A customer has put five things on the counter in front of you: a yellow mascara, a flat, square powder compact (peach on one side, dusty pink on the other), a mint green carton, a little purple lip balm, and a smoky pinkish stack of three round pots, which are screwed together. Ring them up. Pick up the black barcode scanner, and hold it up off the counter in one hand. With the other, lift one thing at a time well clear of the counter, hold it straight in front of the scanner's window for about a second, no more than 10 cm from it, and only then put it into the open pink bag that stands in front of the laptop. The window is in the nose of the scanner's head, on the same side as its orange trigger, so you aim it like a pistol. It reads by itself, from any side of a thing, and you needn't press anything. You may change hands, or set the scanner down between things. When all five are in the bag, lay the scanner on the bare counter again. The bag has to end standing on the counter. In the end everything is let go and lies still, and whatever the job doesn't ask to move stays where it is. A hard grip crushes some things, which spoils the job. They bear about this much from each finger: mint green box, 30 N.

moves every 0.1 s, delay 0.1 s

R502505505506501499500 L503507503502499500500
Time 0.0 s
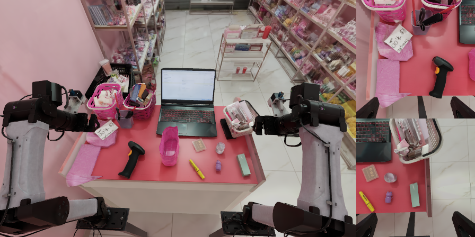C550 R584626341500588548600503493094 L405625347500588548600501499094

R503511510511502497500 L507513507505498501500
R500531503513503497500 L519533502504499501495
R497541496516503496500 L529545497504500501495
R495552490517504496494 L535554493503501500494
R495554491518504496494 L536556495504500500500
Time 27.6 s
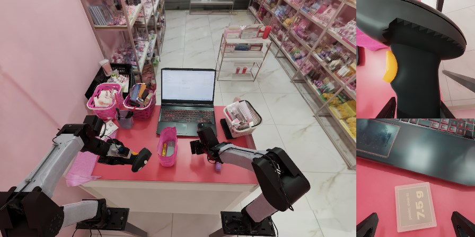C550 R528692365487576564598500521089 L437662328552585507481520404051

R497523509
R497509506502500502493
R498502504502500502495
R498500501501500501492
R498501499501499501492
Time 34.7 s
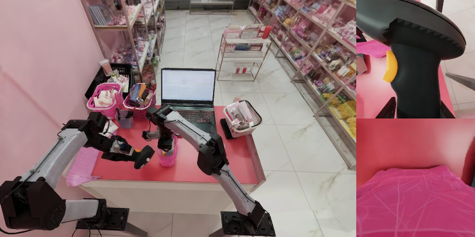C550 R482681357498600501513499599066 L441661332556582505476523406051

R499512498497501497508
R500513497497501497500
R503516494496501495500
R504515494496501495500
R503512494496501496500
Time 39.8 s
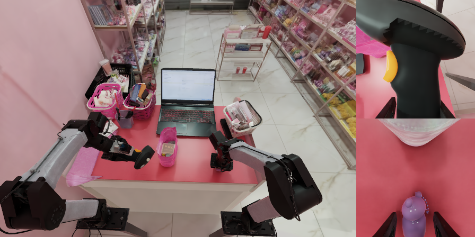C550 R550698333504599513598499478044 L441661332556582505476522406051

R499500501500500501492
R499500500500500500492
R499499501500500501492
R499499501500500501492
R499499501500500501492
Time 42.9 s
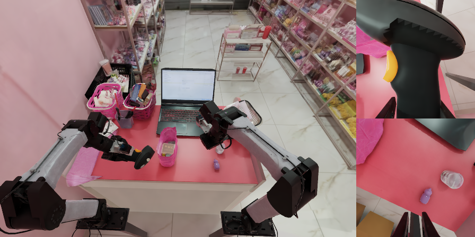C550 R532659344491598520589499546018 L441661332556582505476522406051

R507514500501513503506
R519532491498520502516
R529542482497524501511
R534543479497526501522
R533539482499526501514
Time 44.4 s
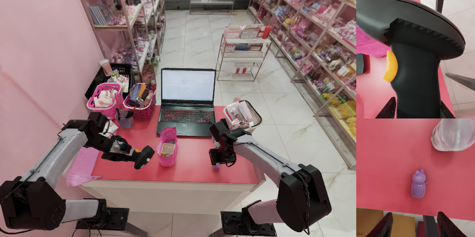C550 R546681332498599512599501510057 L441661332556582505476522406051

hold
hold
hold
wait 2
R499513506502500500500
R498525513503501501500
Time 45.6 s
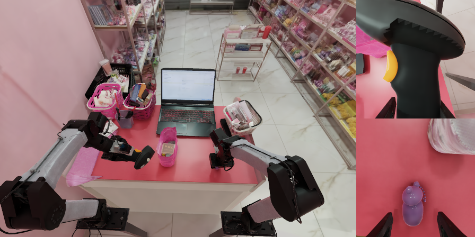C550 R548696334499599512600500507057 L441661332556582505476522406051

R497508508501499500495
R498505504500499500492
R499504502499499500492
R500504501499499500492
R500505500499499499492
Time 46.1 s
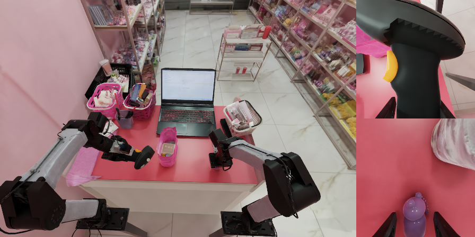C550 R547697336499599514600501506045 L441661332556582505476522406051

R499504500499499500492
R499503499499499500492
R499501499499499500492
R499501499499499500492
R499500499499499500492
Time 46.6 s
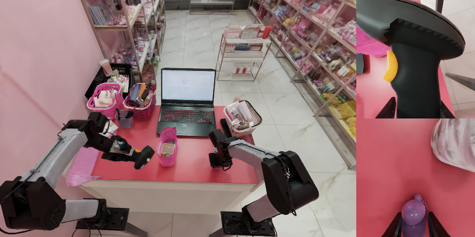C550 R548698336499599513600500506030 L441661332556582505476522406051

R499500500500499500492
R499499500500499500492
R500499500500500500492
R500499500500500500495
R500499500500500500495
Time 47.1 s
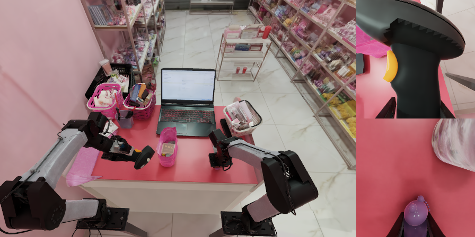C550 R548698336499599513600500507026 L441661332556582505476522406051

R502487490495494499506
R505475480491488497500
R501447486494478499500
R495424495500471501500
R478413508505464503500
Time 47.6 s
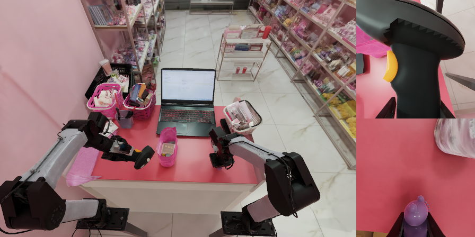C550 R548687335500600509597498523026 L441661332556582505476522406051

R465415511506459502500
R449430511504456500500
R440442511503454499500
R433458514502454497500
R429465518504454496500
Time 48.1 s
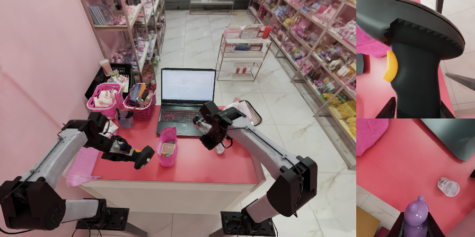C550 R526656347489597521572494569026 L441661332556582505476522406051

R425476519505455496500 L502498509500502500500
R424484520505456496500 L504496518500505500500
R428493518505461496500 L506493531500506500500
R432498518505466497500 L508490539502507500500
R446499514505475498500 L508490537503506500500
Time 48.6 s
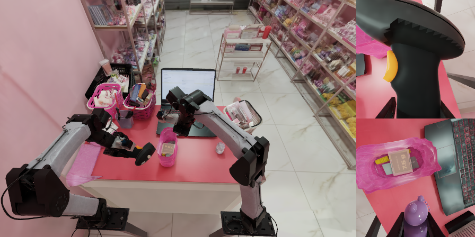C550 R493649359481596522527483595026 L442661339556583501472520406051

R458498511505481500500 L507491532503505500500
R479498503502489500500 L504494519502504500500
R493499498500494499500 L502495509
R500500495498497499500 L501496502
R499501496 L500496501
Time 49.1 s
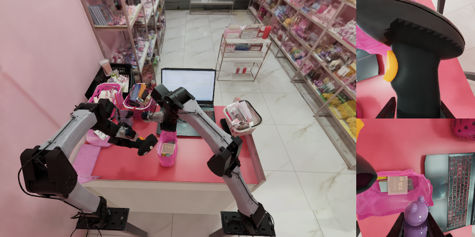C550 R483649363478594524512478597026 L443659347556583500468521408051

R497501497 L500496502
R497502498 L501496503
R497502498 L501497503
R497501498 L500499502
R497500498
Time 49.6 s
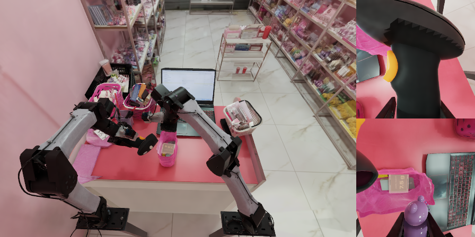C550 R483649362478595523512479597026 L443658347556583500467523408051

R498500499
R498500499
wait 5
R501511500498500497500 L498502490499496499500
R503522498495500495500 L495504481499493498500
R500535501493500493500 L494506473499492498500
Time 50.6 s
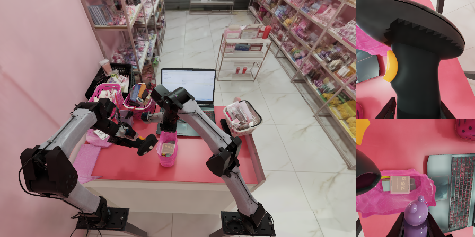C550 R482650362478595521511481598026 L443660345556583499468521408051

R497543504492500492500 L492503472500491498500
R497546504492500492500 L495499484502493498500
R501544500492500492500 L498499493501495498500
R505540495492500492500 L500500499501496498500
R505540496493500492500 L500501500500497498500
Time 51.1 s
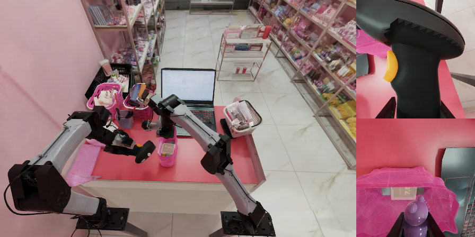C550 R482668362489599510509491599026 L441660338556583502473521406051

R503539498493500493500 L500501500500497498500
R501538500493500493500 L500501500500497498500
R501532500494500494500 L501500499501498498500
R501524500495500495500 L502498499
R503510498497500497500 L502497500
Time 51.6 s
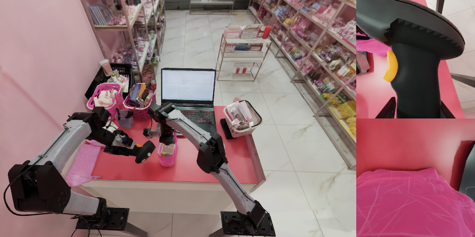C550 R482684362497600502509498600026 L441661338556583503475520405051

R503500498 L502497501
R504497497499500499514 L502499500
R504497497499500499508
R504497497
R505497497
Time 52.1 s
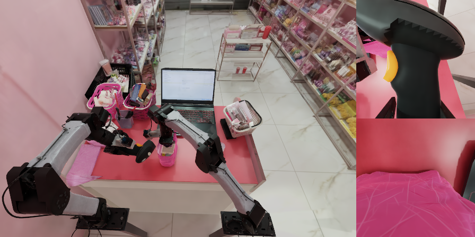C550 R482685362497600502509498600034 L441660338558582504475522406051

R504497497
R504497497
R503495498
R503483498502500501500
R503470498504500503500
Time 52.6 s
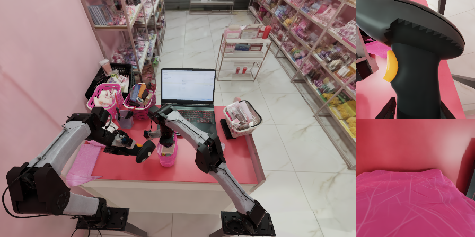C550 R483685361499600500509500600034 L441660338558582504475522406051

R501450500508499507500
R498434503512498511500
R509423502513495511500
R520419502514493510500
R547441501507491503509
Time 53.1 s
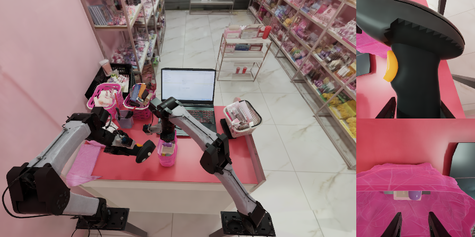C550 R484664360489599510505490599034 L441660338558582504475522406051

R570466501501490496509
R585494505495490491513
R585507508494488490508
R579515510496486493512
R576516511499485496508
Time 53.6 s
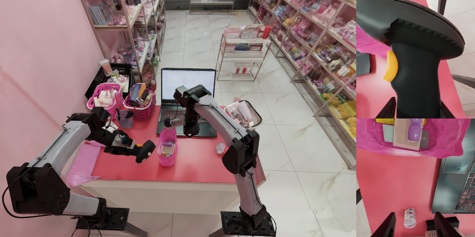C550 R516659361497600502496498600053 L441660338558582504475522406051

R576520507501487498512
R576524505502489500508
R569529503503490500510
R562531505504490500506
R544525507504491501506
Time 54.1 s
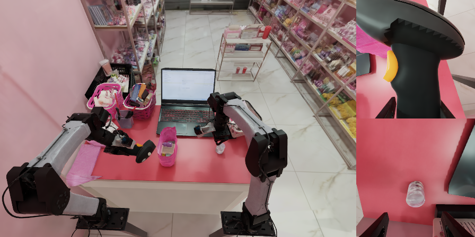C550 R549672359500600495489505599069 L441660338558582504475522406051

R532518509505493501500
R516507511506494500500
R506500509505495500500
R501496507505497500500
R501495505504498500500
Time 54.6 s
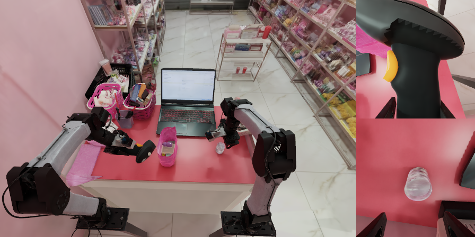C550 R556677360499600496483504599072 L441660338558582504475522406051

R502495504503499500500
R502496503
R501497503
R501498502
R501498502
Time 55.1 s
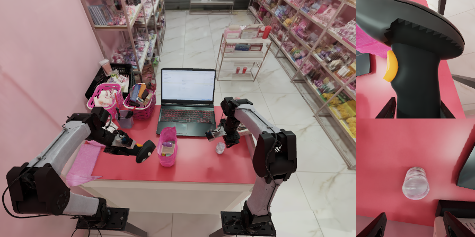C550 R556676361499600498482502598072 L441660338558582504475522406051

R501498502
R500499501
R500499501
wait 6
R498509504502501500500
R495519506503501500500
R492532502
R490542496499501499500
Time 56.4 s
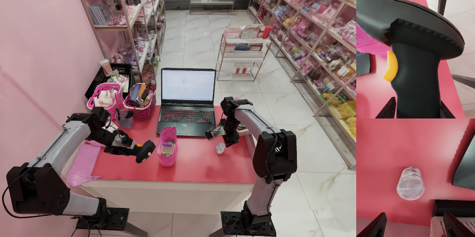C550 R556679362499600501482499598072 L441660338558582504475522406051

R490537494
R492530497499501500500
R496522498498501500495
R498518498498501500495
R498516496497501500492
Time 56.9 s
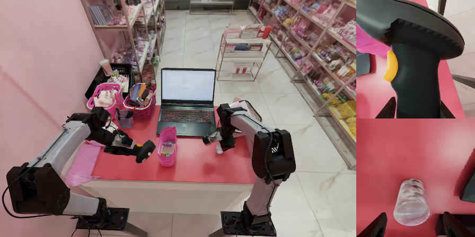C550 R554686361499600503482497598068 L441660338558582504475522406051

R498516494496501499492
R498515493495501499492
R499515493495501499492
R499514493495501499492
R500511494496501500492
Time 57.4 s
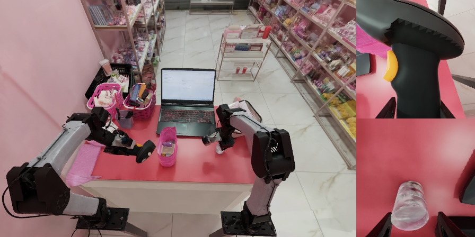C550 R553689361499600501482499598054 L441660338558582504475522406051

R500505497498500500492
R500501500500500500492
R499500501500500500492
R500500500500500500492
R500499500500500500495
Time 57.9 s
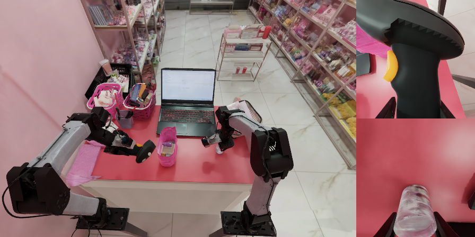C550 R553690360500600499483501599045 L441660338558582504475522406051

R500499500500500500495
R500488493497501500506
R500477485493501500500
R499453487495505502500
R496432492500508504500
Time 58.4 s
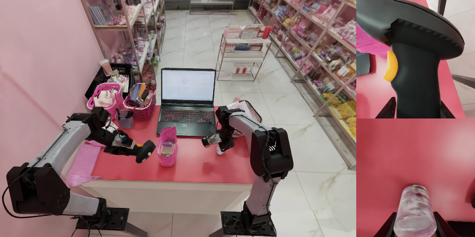C550 R554687358500600495484505599045 L441660338558582504475522406051

R482421495504511506500
R469416492507512507500
R451422489507511508500
R441431485506511509500
R435443484505511510500
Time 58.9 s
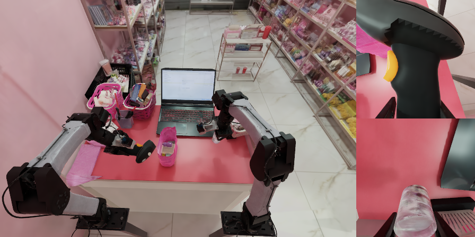C550 R540660361495600506493494600045 L441660338558582504475522406051

R432451486505512510500
R428464488504513510500
R425474491503513510500
R425486490502512509500
R426491490502511508500
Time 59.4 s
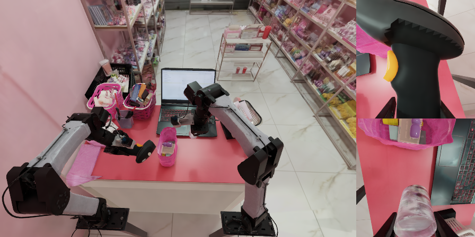C550 R509646355485598514502486599045 L441660338558582504475522406051

R433493491503510507500 L502498498499503500500
R438493494504508507500 L505496496499506500500
R455492498504507506500 L507495497499507500500
R467491502504506505500 L508493501500507500500
R485491504503505504500 L506495504501505500500
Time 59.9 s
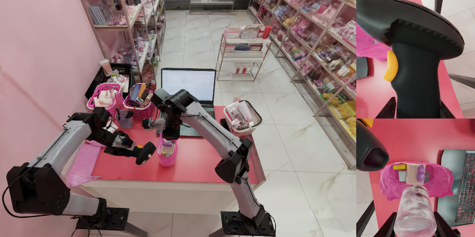C550 R483647350479596517507485599045 L443660336558582500471521407051

R496492504502504503500 L503497504
R502493503502503501500 L501498504
R501493503502502501500 L500499504
R501492503502501502500 L500499504
R499492504503501502500 L501499504
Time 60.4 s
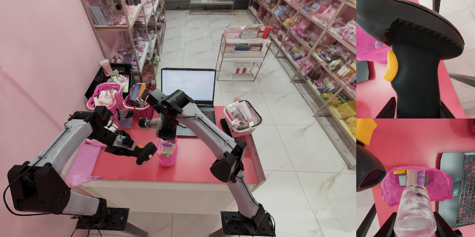C550 R483646351479596518510484598045 L444659337558582500469522408051

R499494504502501502500 L501499504
R499494504502501502500 L500499503
R499495503
R500499502
hold
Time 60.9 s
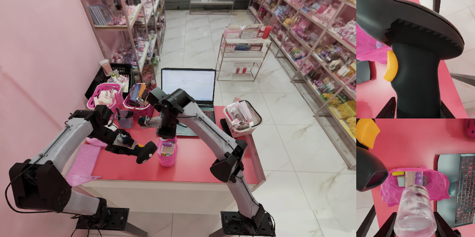C550 R482644351478596519511483598045 L444659338558582499468522408051

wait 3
R500512499498499498500 L498502488499495499500
R501522498495499495500 L495503477498490497500
R499533501494499493500 L493505468499489497500
R495536504494499493500 L492503468500488497500
R496544504493499492500 L496501482501491497500
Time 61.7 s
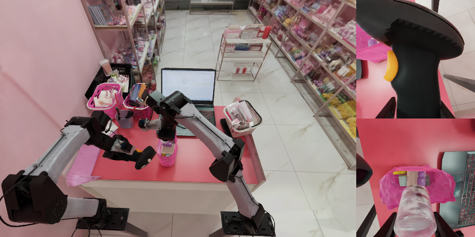C550 R482651352482597515510486599045 L442660329558582502474521406051

R498549502492499491500 L500502493500494497500
R501547499492499491500 L502502500499496497500
R503545497492499491500 L502502501499497497500
R502542498492499492500 L502502500499497497500
R501539499493499492500 L502502500499497497500
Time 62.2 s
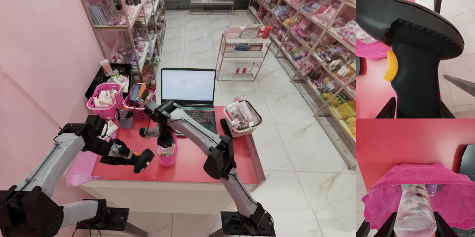C550 R482669352494600505509495600045 L441660327558581504478521405051

R500533499494499493500 L502502500500498497500
R501525499495499494500
R501512500497500497500
R502503499
R502499498499499499514
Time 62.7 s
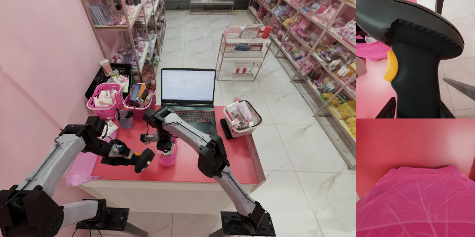C550 R481679352499600500509500600045 L442661327560580505480521404051

R502499497499499499508
R503499497
R503499498
R502499498
R502499497
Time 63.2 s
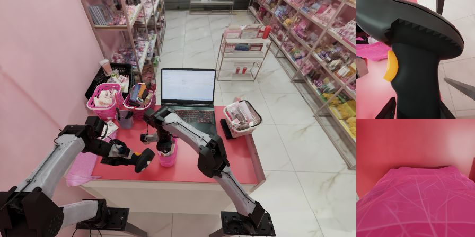C550 R481679352499600500509500600053 L442661327560580506480522404051

R502499498
R502499498
R501499499
hold
hold
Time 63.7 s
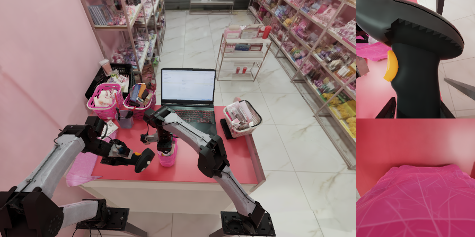C550 R481679352500600500509500600053 L442661327560580506480522404051

R502489499502500502500
R503478497504500504500
R501456499507499508500 L487507508499500503500
R498432502512498513500 L475514515499499506500
R513423501513497513500 L458528529495495508500
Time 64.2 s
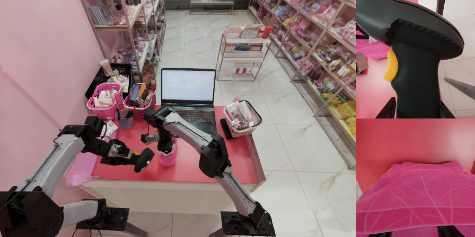C550 R482670352495600504508496600053 L438663329559580506483520403051

R532425495510497510500 L446538538491492510500
R558447490504498502500 L445550540491491511500
R573469491499499497500 L448559537492492511500
R577489488495500494500 L463557525494496510500
R573496486495500494500 L474553517496498509500
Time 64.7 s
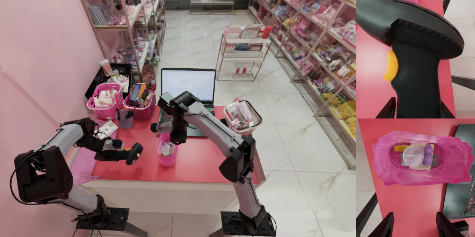C550 R503654350494600507508494599053 L421681341554584502497505400051

R553495488497500497500 L485544508498501507500
R537491491499499499500 L491538501498501505500
R518491496 L493531499498501504500
R509495496 L494526497497501504500
R504497495 L495518497497501504500
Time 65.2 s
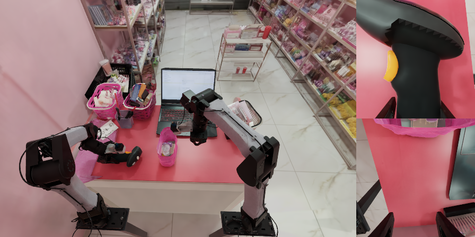C550 R518653348498600503509497600053 L419693343552585502497503400051

R503497495 L495512497497501504500
R503497495 L496509497497501504500
R503497495 L496508495497501503500
R502496496 L496508494496501503526
R501496498 L497508494496501503526
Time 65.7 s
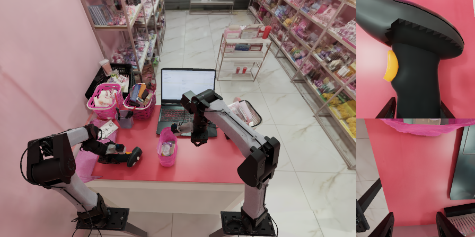C550 R519652347498600503508497600053 L418695343551586502497505400068

R500497499 L497507494496501503516
L497506495496501503500
L498504496497501502500
L499502497
L500485489495501499500
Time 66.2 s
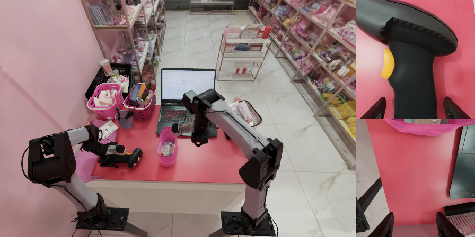C550 R519652347497600503508497600053 L417696342549587500497502400076

L502468480491502498500
L496446489495501498500
L490429502502501500500
L488432508506500501500
L491445506506500501500
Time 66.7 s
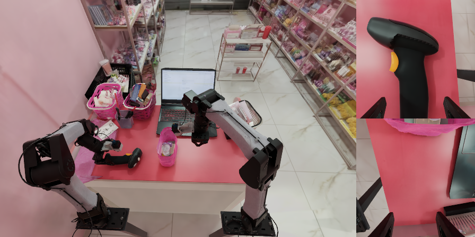C550 R519652347497600503508497600053 L415680343549587498496500400076

L496469498
L498483495
L499489497
L499490500
L498491502503500500500
